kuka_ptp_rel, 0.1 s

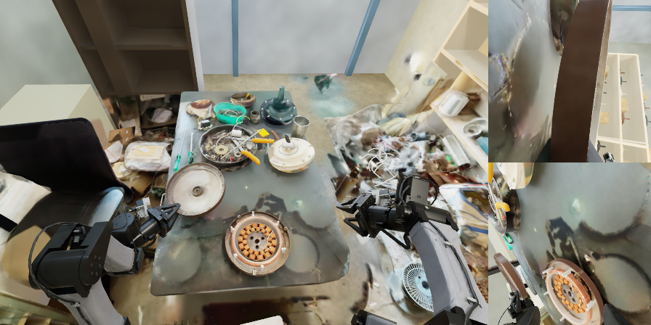R joints -21 72 60 -53 -37 37, 299 -310 186, 53 46 -72, -55 -46 -70, 51. L joints 3 109 25 72 43 -83, 388 221 86, 75 -64 -17, 14 -9 99, 19. Camera -43 16 825, 65 -4 -76, -4 -100 2

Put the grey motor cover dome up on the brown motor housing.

R: GRIP(51.1)
L: PTP_REL {A1 -1.48, A2 -5.90, A3 -1.07, A4 -4.37, A5 -1.59, A6 -0.90}
L: GRIP(0.0)
